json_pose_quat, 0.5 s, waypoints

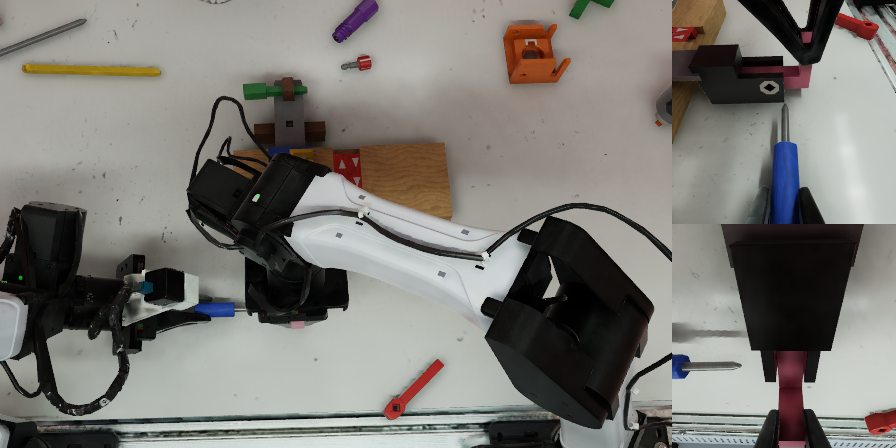R 150 7 58, -25 0 -97, 4 -100 -1, 16. L 165 119 26, 2 -87 -49, -100 -1 -1, 16. Camera 0 0 854, 31 -5 -95, -3 -100 4
{"right": {"position": [0.150, 0.007, 0.058], "rotation": [0.002, -0.992, -0.019, 0.126], "gripper": 0.016}, "left": {"position": [0.165, 0.119, 0.026], "rotation": [0.353, 0.612, -0.607, 0.363], "gripper": 0.016}}

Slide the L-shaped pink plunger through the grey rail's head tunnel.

{"right": {"position": [0.132, 0.006, 0.056], "rotation": [-0.001, -0.992, -0.018, 0.126], "gripper": 0.000}, "left": {"position": [0.166, 0.119, 0.025], "rotation": [0.352, 0.612, -0.607, 0.363], "gripper": 0.000}}
